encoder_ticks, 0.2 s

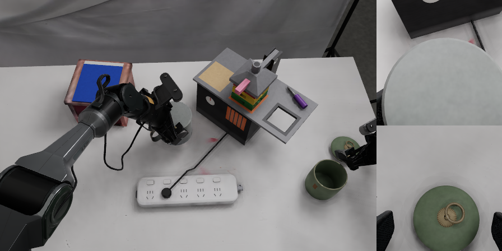R joints -50 115 -64 56 38 -103, 406 -431 55, 54 27 -80, 44 -90 -1, 94. L joints -20 126 -96 -30 44 56, 459 34 107, 27 -48 -84, -86 -51 1, 84. Camera 8 6 847, 51 -1 -86, -2 -100 0
1474,3359,1323,2686,2483,871,94,1817,3481,953,1702,2543,2683,84

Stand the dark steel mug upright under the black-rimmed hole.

1494,3273,1346,2625,2493,1029,91,1769,3427,1016,1745,2452,2496,44
